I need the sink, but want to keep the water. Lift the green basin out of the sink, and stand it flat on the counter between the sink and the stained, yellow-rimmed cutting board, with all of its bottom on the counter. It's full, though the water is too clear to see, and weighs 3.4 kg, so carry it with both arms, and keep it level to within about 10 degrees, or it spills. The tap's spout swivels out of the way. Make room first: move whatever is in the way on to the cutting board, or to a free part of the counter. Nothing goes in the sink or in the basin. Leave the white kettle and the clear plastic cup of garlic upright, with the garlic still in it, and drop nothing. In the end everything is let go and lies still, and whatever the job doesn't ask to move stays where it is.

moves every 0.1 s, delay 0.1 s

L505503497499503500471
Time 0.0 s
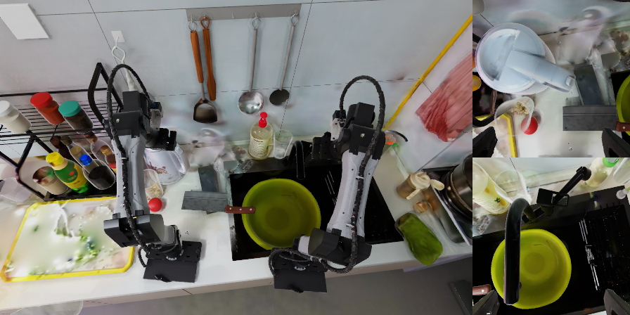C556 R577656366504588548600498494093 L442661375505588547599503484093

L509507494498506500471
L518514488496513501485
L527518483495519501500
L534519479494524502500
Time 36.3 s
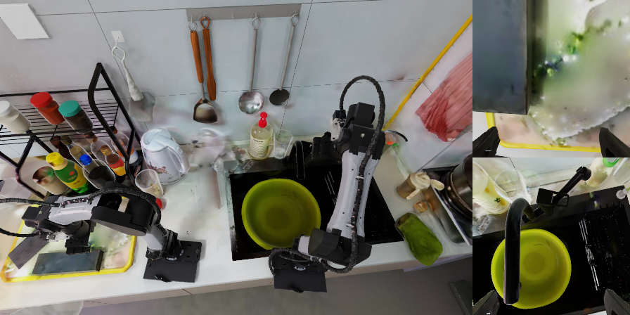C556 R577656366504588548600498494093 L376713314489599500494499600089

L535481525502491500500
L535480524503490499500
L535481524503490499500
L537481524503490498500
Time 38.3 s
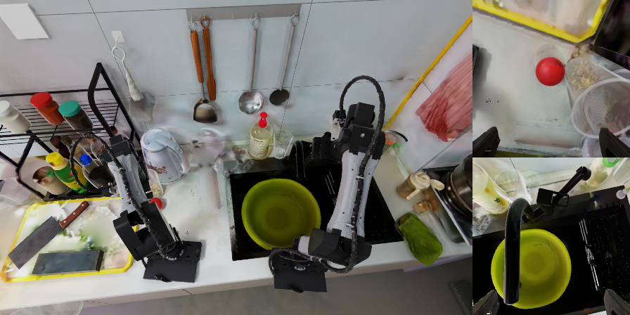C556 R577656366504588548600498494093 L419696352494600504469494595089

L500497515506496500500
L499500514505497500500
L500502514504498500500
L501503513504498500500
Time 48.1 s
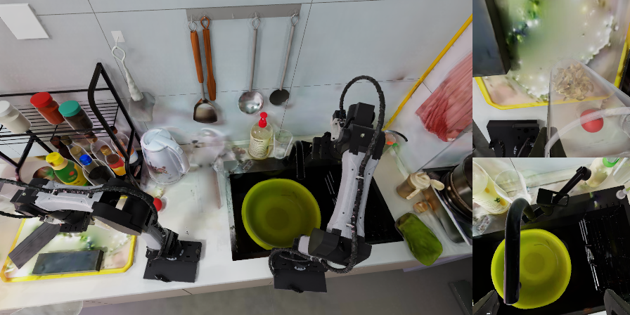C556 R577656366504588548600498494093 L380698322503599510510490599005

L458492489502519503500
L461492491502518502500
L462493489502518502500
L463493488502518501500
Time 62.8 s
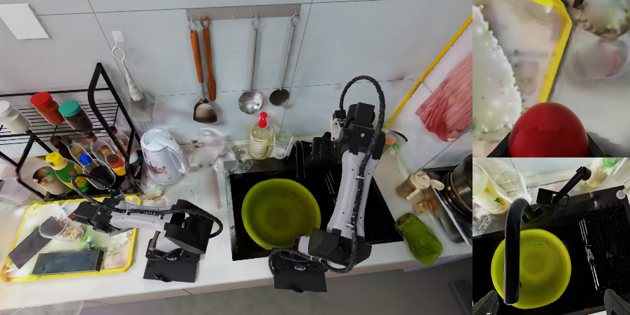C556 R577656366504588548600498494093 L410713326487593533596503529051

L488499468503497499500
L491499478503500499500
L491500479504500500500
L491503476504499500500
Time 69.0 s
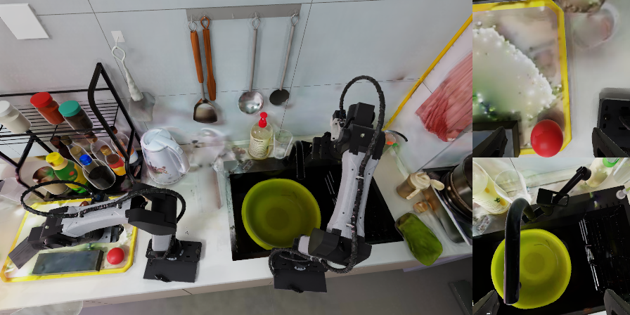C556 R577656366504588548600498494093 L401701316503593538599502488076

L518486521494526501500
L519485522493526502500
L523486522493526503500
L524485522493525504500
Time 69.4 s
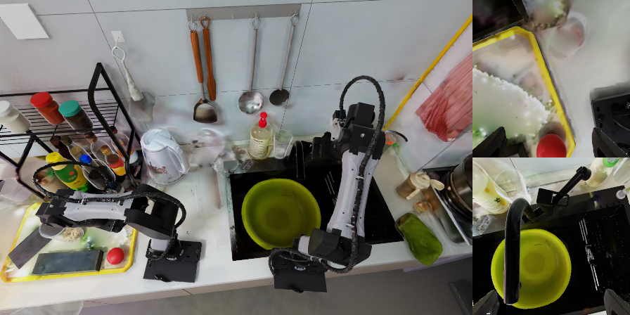C556 R577656366504588548600498494093 L406699324514593533592500460076

L526485521493524505500
L527485521493524505500
L529486520494523506500
L529486519494522507500
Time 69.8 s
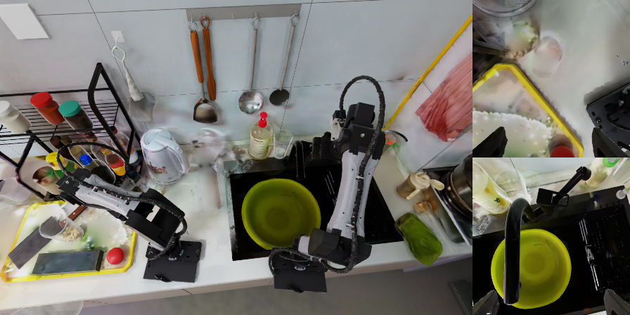C556 R577656366504588548600498494093 L415696333521595524575500434076

L530486518495521508500
L530485517495520508500
L531486517496519508500
L531486516496519509500
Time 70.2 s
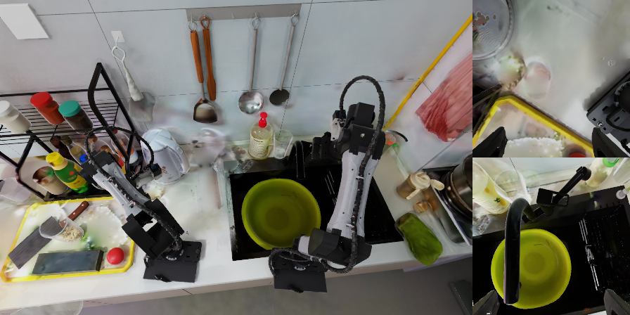C556 R577656366504588548600498494093 L426694340522596514552500415076

L531486516497519510500
L531486516498518511500
L530486517499518511500
L530487518499517511500
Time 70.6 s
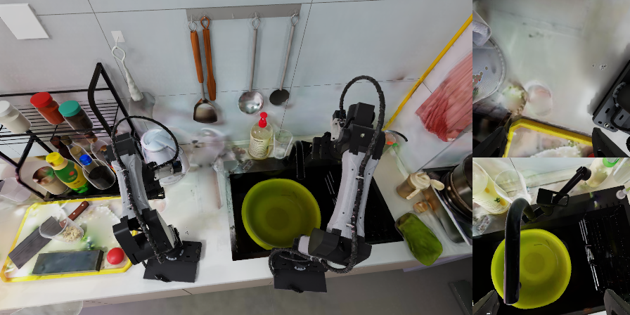C556 R577656366504588548600498494093 L438691346520598506526501404076

L529488519500517512500
L529489520501517512500
L527489522502517513500
L526488525504518513500
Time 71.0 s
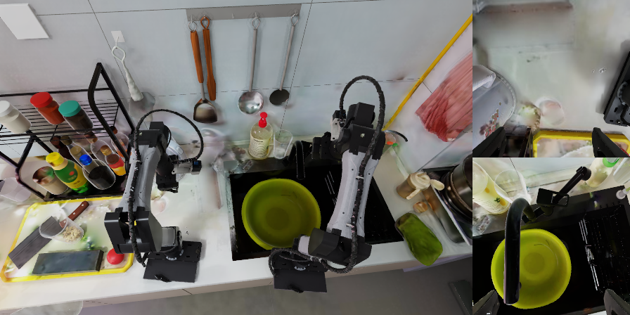C556 R577656366504588548600498494093 L450689351513599501500501400076

L522487527505518514500
L520486529506518514500
L511484534507519514500
L504483537508520514500
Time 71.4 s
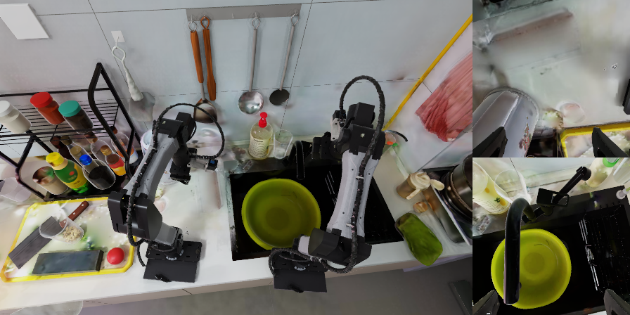C556 R577656366504588548600498494093 L460687358504600501477501403076

L493484536508518513500
L487485532507516512500
L484486527506513511500
L485487523506511510500
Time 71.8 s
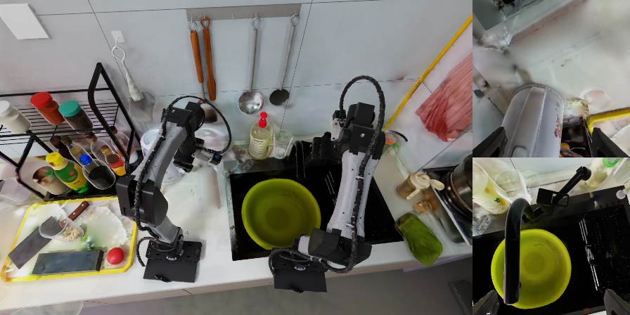C556 R577656366504588548600498494093 L460684369496600506461504408076

L486489518505509508500
L488490516504506507500
L489490515504504506500
L490491515504503505500
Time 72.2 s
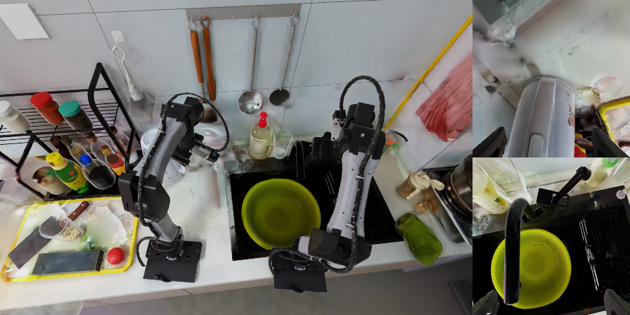C556 R577656366504588548600498494093 L457682373492599508453503412076

L490492513504503505500
L490492513504502505500
L491492514504502505500
L492492513504501504500
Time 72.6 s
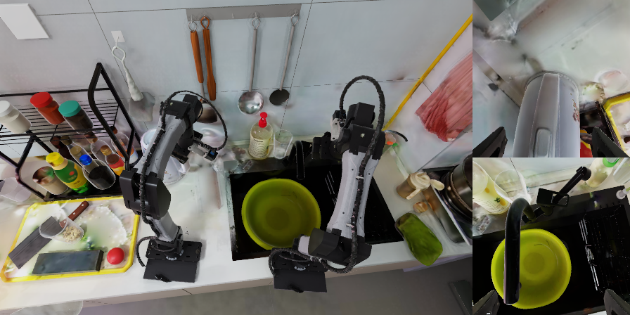C556 R577656366504588548600498494093 L456682376491599509450503413076

L493492510504501504500
L494493508503500504500
L494493507503500504500
L494493506503500504500
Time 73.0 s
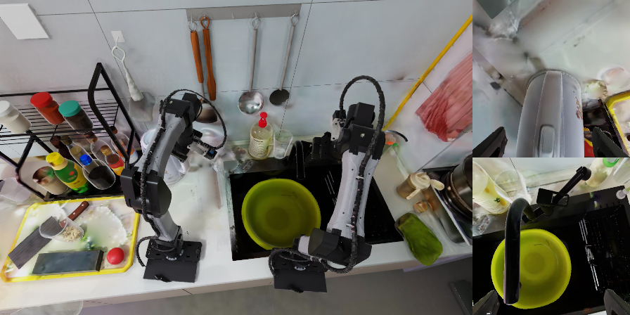C556 R577656366504588548600498494093 L455682377491599509449503414076

L494493505503500504500
L494493505503499504500
L494493505503499504500
L494493505503499503500
L494493505504499503500
L494493505504499503500
L495493505503499504500
L495493505503499504500
L495493505503499503500
L495493505503499503500
L495493505503499503500
L495493505503499503500
L495493505504499503500
L495493505504499503500
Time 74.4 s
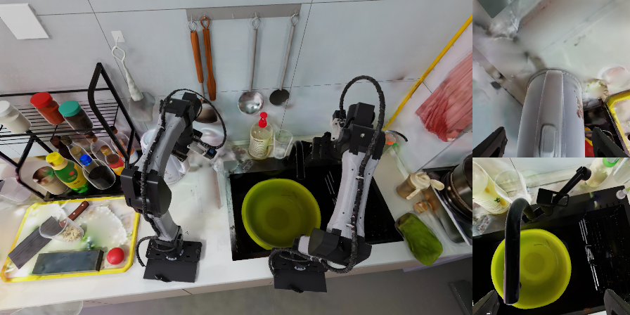C556 R577656366504588548600498494093 L455681377491599509449503414076

L495494504503499503500
L496494504503499503500
L496495504503499503500
L496495504503499503500
L496495504503499502500
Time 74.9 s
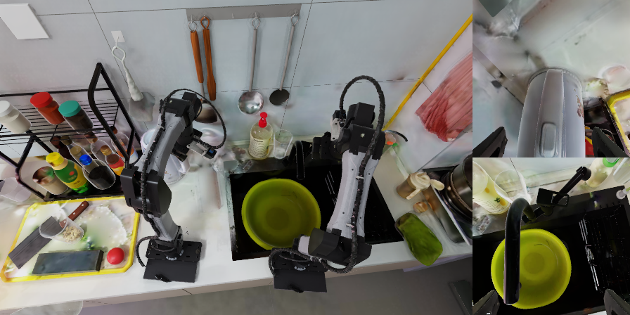C556 R577656366504588548600498494093 L455681377490599509449503414076

L497495504503500502500
L497495504503500502500
L493499505502499503495
L489502507501499503495
L483510510500499503493
L479517513499500504493
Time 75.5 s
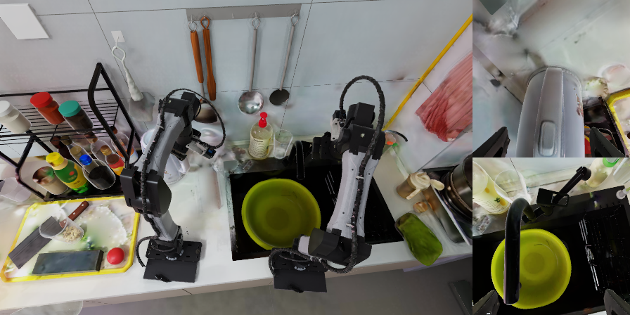C556 R577656366504588548600498494093 L453681378490599509449503414071

L476523514498501504493
L477524515498502504495
L482518513500502504500
L485514512501502504500
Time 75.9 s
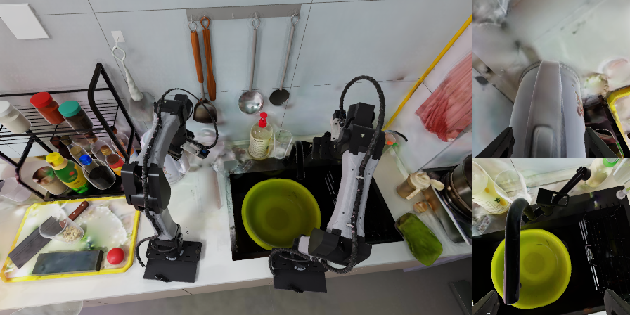C556 R577656366504588548600498494093 L447688380488599505450499413063

L487512510501502504500
L487512509500501503500
L487512508499501503500
L489510507499501503500
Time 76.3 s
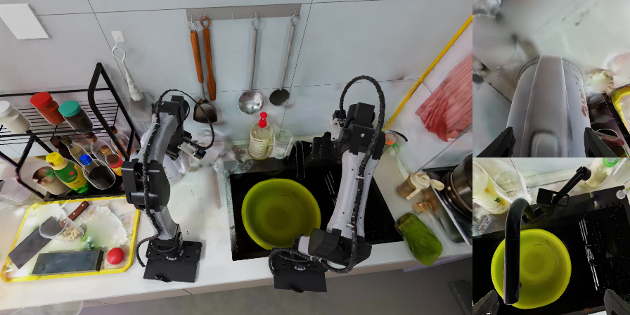C556 R577656366504588548600498494093 L443691383488599505449498414062

L490509506500501503500
L491508505500500503500
L490509505499500503500
L491508505499500503500
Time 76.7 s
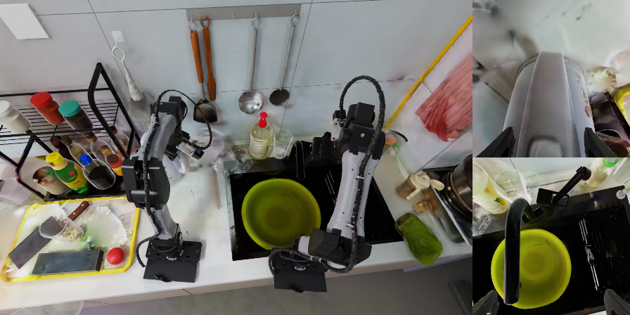C556 R577656366504588548600498494093 L441693384487599504449497414062

L492507504499500503500
L494504503500500503500
L495503502500500503500
L496502501500500503500
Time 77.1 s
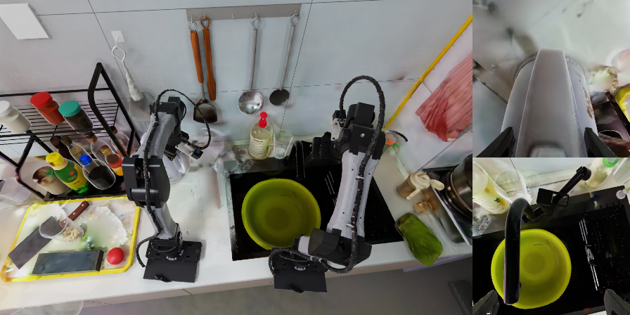C556 R577656366504588548600498494093 L440694385487599504449497414062

L496502501500500503500
L496502501500500503500
L496503501500500503500
L496503501
L496503501
L496502501
L496502501
L497502500
L497502500
L498502500
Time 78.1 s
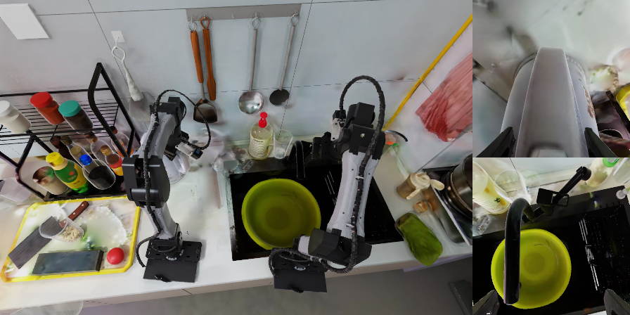C556 R577656366504588548600498494093 L440695385487599504449496414062

L498501501
L498501501
L498501501
L498501501
L498501501
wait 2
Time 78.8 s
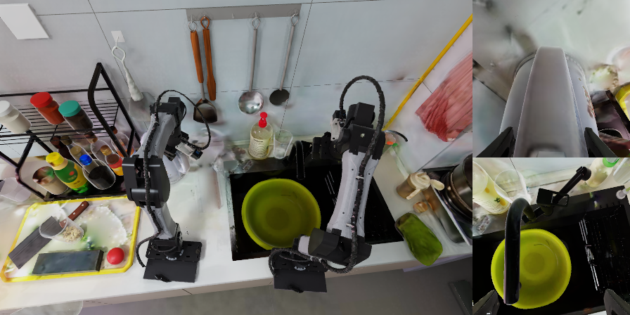C556 R577656366504588548600498494093 L440695385486599504449496414062

hold
hold
L500501500500500501460
L500501499500500500460
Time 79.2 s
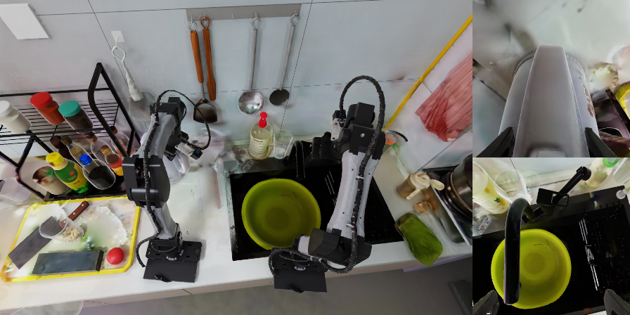C556 R577656366504588548600498494093 L439695385485599504449496414053

L500500499500500500460
L500500500500500500467
L501500500500500500467
L501500500500500500467
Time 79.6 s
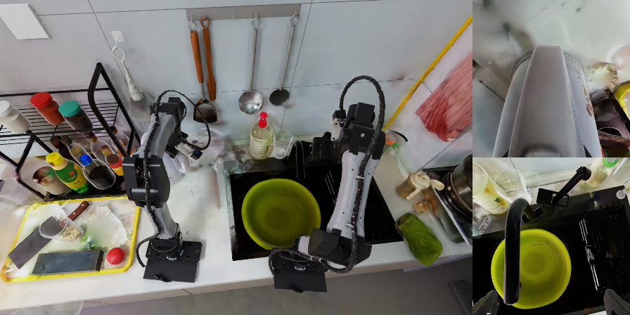C556 R577656366504588548600498494093 L439695385485599504449495414033

L498496503503500501490
L496491506505500503490
L493485509508500504490
L491479512511499506490
L491473511512499506490
L492466510513499507490
L494458506513498506490
L497450501514496506490
L501448490514493505490
L507449481515490505490
L509453473515489504490
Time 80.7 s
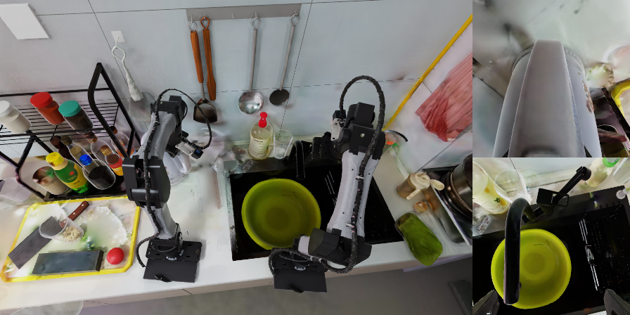C556 R577656366504588548600498494093 L441692384484599504451495413034

L508458470514488504490
L503465473513488504490
L499471478511488504490
L497474484512489504490
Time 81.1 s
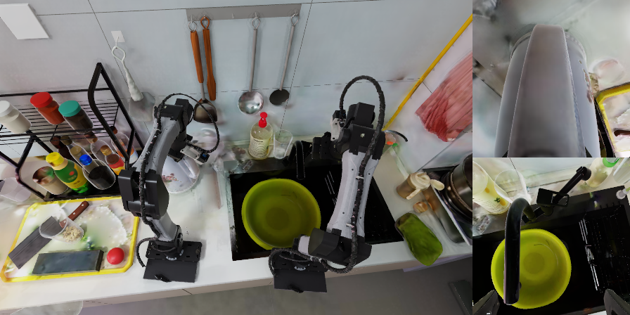C556 R577656366504588548600498494093 L447687374484599505457498410034

L496474488512490504490
L496473490512492504490
L495473491512493504490
L495473492513494504490
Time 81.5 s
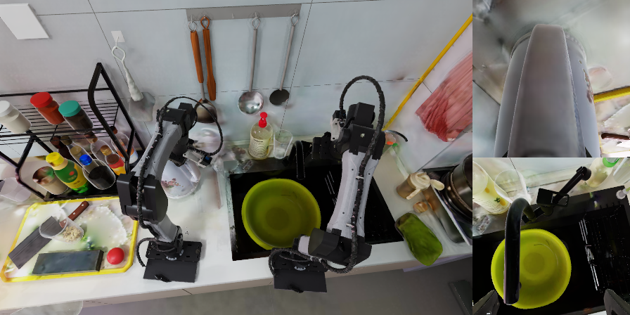C556 R577656366504588548600498494093 L449687370483599504463497407034

L495473492513494504490
L495473493513494504490
L494473494512495504490
L492474497512496504490
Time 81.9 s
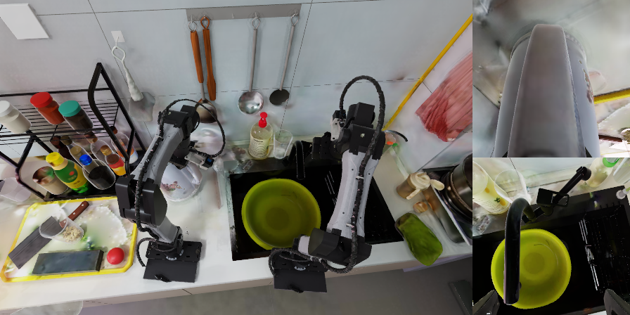C556 R577656366504588548600498494093 L450687367483599503466497406034

L491474499512497504490
L490474500512497504490
L491474501512497504490
L491474501512498504490
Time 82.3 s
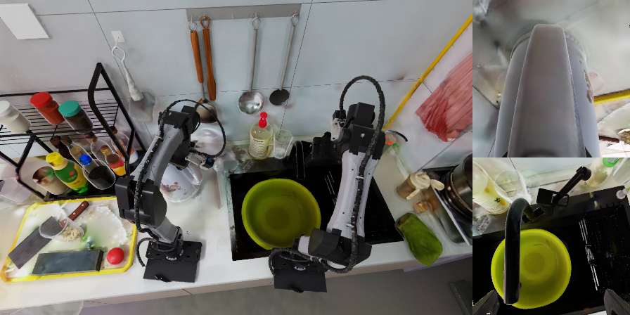C556 R577656366504588548600498494093 L450687366483599503467497406034

L491474501512498504490
L491474501512498504490
L491474501512498504490
L491471498515498503490
L491467495517499502490
L491462489520499500490
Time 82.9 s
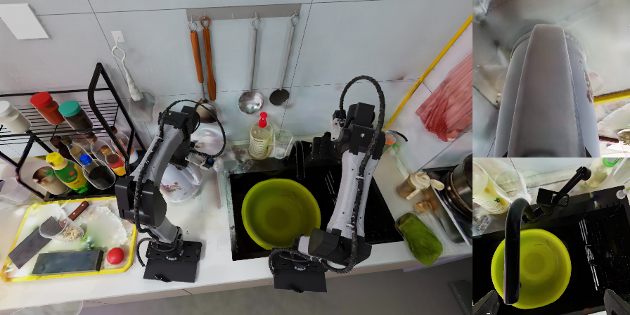C556 R577656366504588548600498494093 L450687366483599504467498406034

L492458486523500499490
L490458480526501498490
L488459476527502497490
L483463474527502497490
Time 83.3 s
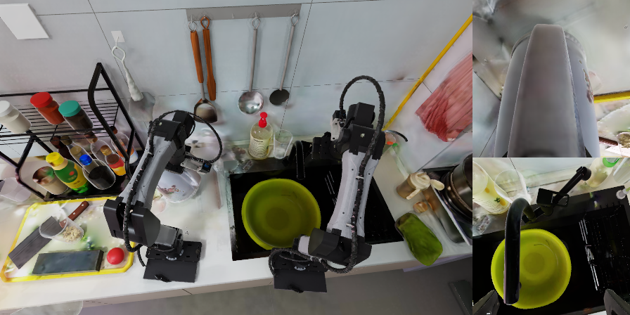C556 R577656366504588548600498494093 L449682359487598514467509406034

L480466476526501498490
L475471481523497501490
L472473484521495504490
L472474488520493505490
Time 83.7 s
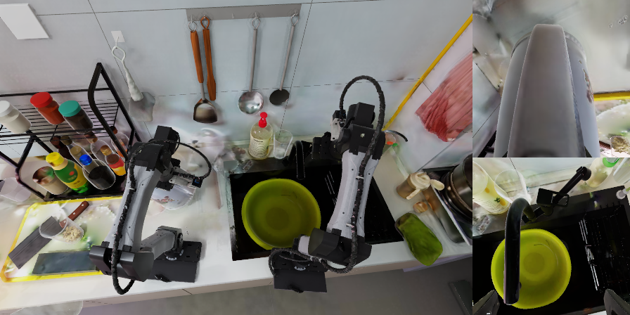C556 R577656366504588548600498494093 L444679345490597524468520407034

L471474490519492507490
L471473493519491508490
L469473495518491509490
L467473497517490511490
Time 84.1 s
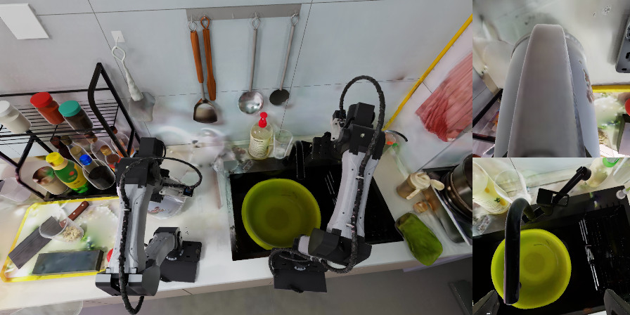C556 R577656366504588548600498494093 L437679336486596524476520405034

L466474498517489512490
L466473499516490514490
L464473500515489515490
L462472502514489517490
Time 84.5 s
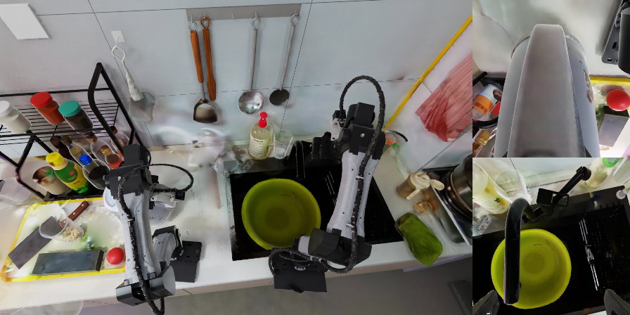C556 R577656366504588548600498494093 L430678329480596521489519402034

L460471503513488518490
L457471506511487519490
L454470508510485520490
L450470512508483521490
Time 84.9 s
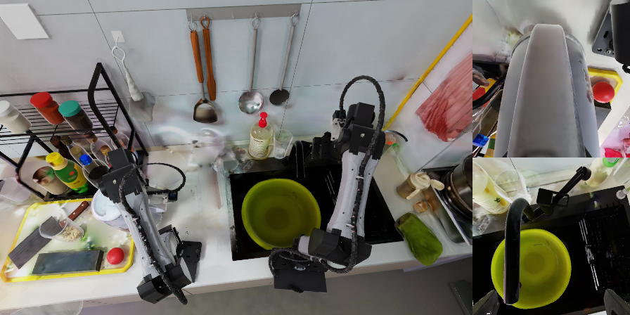C556 R577656366504588548600498494093 L424678324475596514502515401034

L446469515507481522490
L442468522507478523490
L439466525506475525490
L440465527506475525490
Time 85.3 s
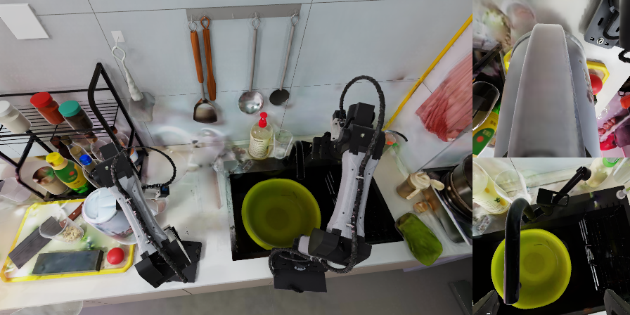C556 R577656366504588548600498494093 L417680325474597498516503401034

L445467526506477524490
L450467520505480524490
L456469514505484522490
L462470508504487521490
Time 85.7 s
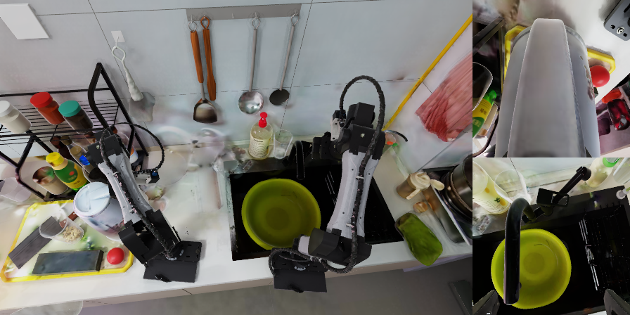C556 R577656366504588548600498494093 L408680333471595488532498405034

L466471504503489519490
L468471501502490519490
L470470499502492519490
L471471498502494519490
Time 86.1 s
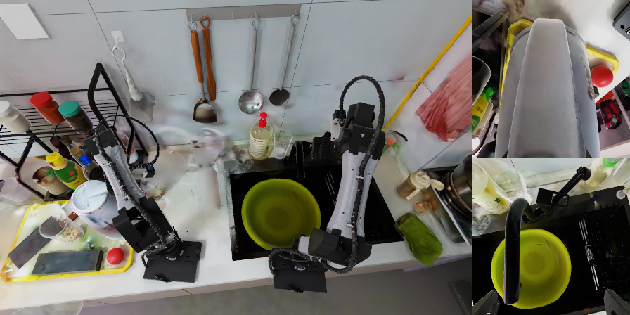C556 R577656366504588548600498494093 L404682336473595484538496408034

L471472496502495518490
L471474496501496517490
L472473497501497517490
L475472497502498518490
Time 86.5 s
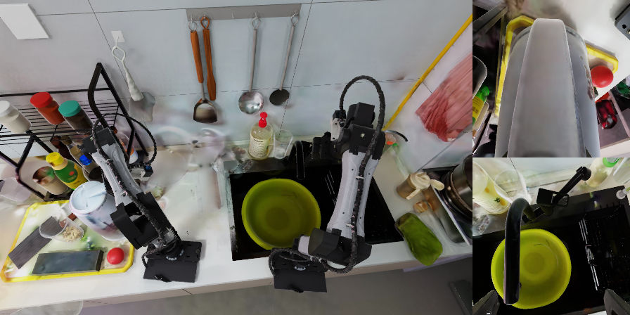C556 R577656366504588548600498494093 L403683336474595482541494409034

L477470497502499518490
L478469496503499518490
L478469495502498518490
L479469495502498518490
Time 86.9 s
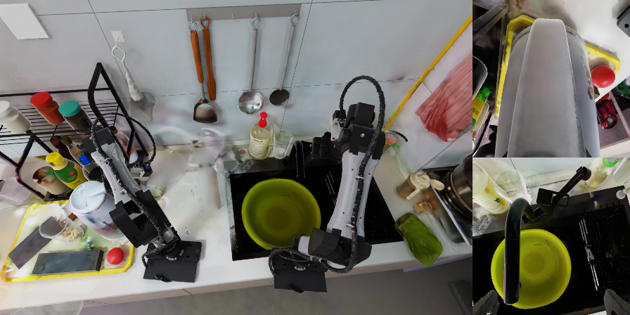C556 R577656366504588548600498494093 L402683337474595482540494409034

L479469495502498518490
L479469495502498518490
L479469495502498518490
L476468495502498519490
L473468494501498520490
L470469493500497522490
L468471492499497522490
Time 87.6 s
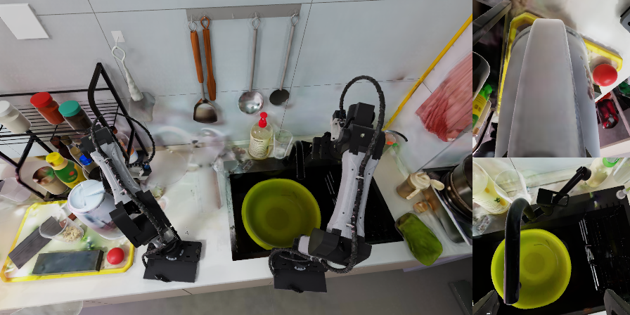C556 R577656366504588548600498494093 L401682337472595483541496409034

L468475492498497522490
L468479493498497522490
L472486493497498520490
L475493492497498517490
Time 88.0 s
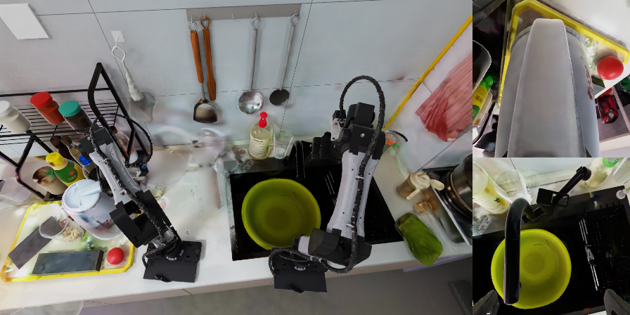C556 R577656366504588548600498494093 L398682337467593482542497409034

L480496491496498514490
L483496491496498513490
L486495494497499511490
L488495497499499509490
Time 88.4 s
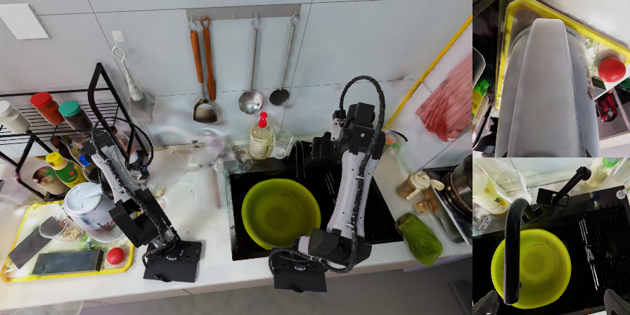C556 R577656366504588548600498494093 L397686336468593480542495409034

L487492498499499510490
L490495498500500507490
L493497499500500506490
L495499500500500504490
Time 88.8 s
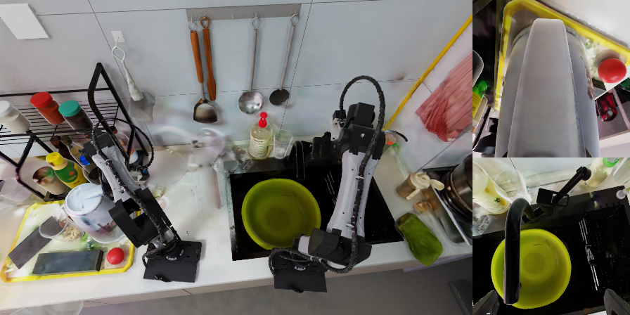C556 R577656366504588548600498494093 L397687336468592479542494409034

L496500500500500503490
L499502500500500501490
L501504501500500500490
L503506501500500499490
L502506501
L502505501
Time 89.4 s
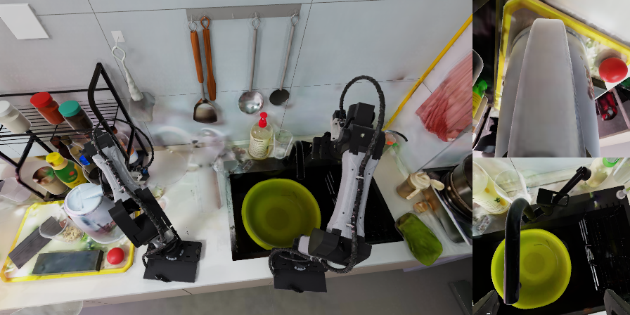C556 R577656366504588548600498494093 L397688336467592479541494409034

L502505501
L503505501
L503505501
L503505501
L502505501
L502505500
L503505500
L503505501
L503505501
L503504501
L503505500
L503505500
L503505500
L503504501
L503505501
R493506500499500499463 L503504501501500498532
R485512500497499498463 L504503501501500498532
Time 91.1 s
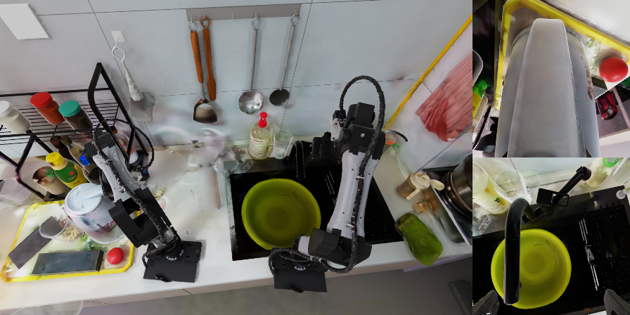C556 R577656366504588548600498494085 L397688336466592479541494409035

R475521500495499497480 L505502501501500498528
R472525500495500496500 L506501501
R477523501496502495500 L506501500
R482526501498504495500 L511500503
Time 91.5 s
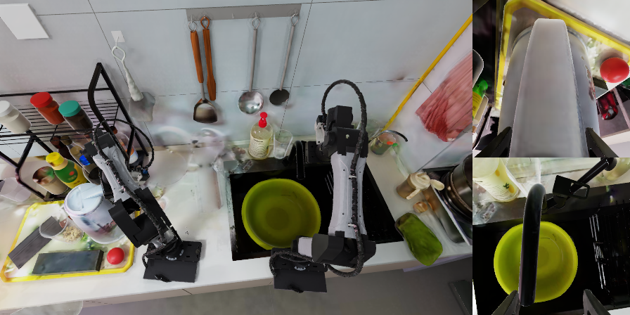C556 R567663365502591542600496502057 L396688336466592479541494409064

R485529503499505495500 L517499506
R488528502499505496500 L519499507
R496530504501505496500 L522498506500498497500
R503533505503504497500 L524496506500497497500
